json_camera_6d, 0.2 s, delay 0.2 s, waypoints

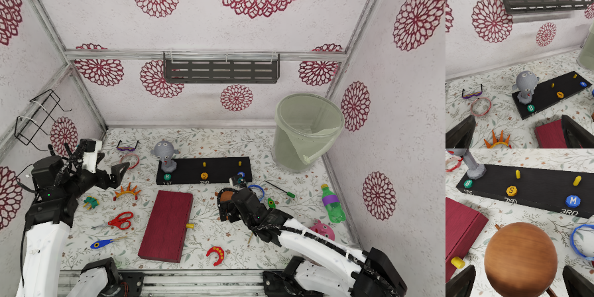R 33 193 816, -38 -8 92, 92 -17 37, 95. L -350 40 718, 36 -46 81, 92 30 -24, 94. Camera 887, 1 -64 -77
{"right": {"position": [0.033, 0.193, 0.816], "rotation": [-0.127, -0.982, -0.139, 0.915, -0.170, 0.366], "gripper": 0.095}, "left": {"position": [-0.350, 0.040, 0.718], "rotation": [0.131, -0.839, -0.529, 0.925, 0.295, -0.240], "gripper": 0.094}}

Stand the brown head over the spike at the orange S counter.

{"right": {"position": [0.027, 0.188, 0.827], "rotation": [-0.128, -0.980, -0.155, 0.907, -0.179, 0.381], "gripper": 0.095}, "left": {"position": [-0.350, 0.040, 0.718], "rotation": [0.131, -0.844, -0.520, 0.924, 0.293, -0.244], "gripper": 0.095}}
